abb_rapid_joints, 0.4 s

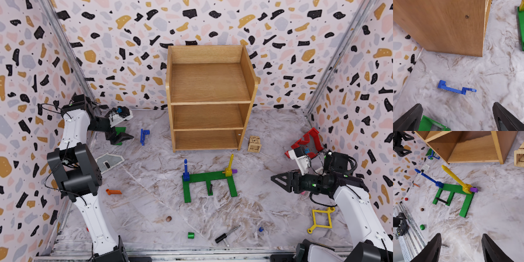R joints -16 62 43 -44 -56 -19, 249 -239 174, 46 71 -53, 44 -70 -56, 49. L joints 18 124 115 -67 52 92, 477 326 181, 37 -69 -62, -93 -30 -22, 84. Camera -127 69 883, 64 -3 -77, -2 -100 2
T_ROB_R: MoveAbsJ [-15.8,62.4,43.1,-43.5,-56.3,-18.8], vmax, fine, tool0;
T_ROB_R: g_MoveTo 49.1;
T_ROB_L: MoveAbsJ [17.5,124.2,114.9,-66.5,51.7,91.6], vmax, fine, tool0;
T_ROB_L: g_MoveTo 84.1;

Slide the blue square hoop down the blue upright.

T_ROB_R: MoveAbsJ [-24.0,51.9,37.2,-47.1,-65.4,-39.7], vmax, fine, tool0;
T_ROB_R: g_MoveTo 50.3;
T_ROB_L: MoveAbsJ [16.4,149.7,141.7,-76.8,48.4,111.9], vmax, fine, tool0;
T_ROB_L: g_MoveTo 83.5;
